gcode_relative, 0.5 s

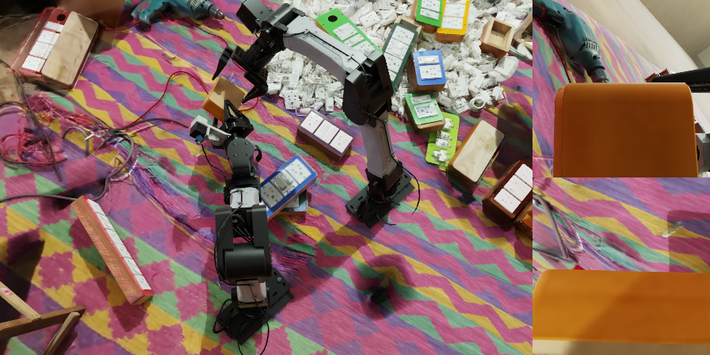R 441 -65 183, 13 73 -67, -80 -32 -51, 94. L 408 -14 175, 93 -37 -6, -20 -62 75, 42. Camera -26 212 1073, 24 -20 -95, -65 -76 0

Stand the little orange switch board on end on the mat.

T1 G91 G1 X-13.1 Y-40.5 Z37.5 A-1.1 B-1.2 C1.2 S94.3
T2 G91 G1 X1.6 Y10.4 Z-13.2 A1.9 B4.5 C3.4 S0.0
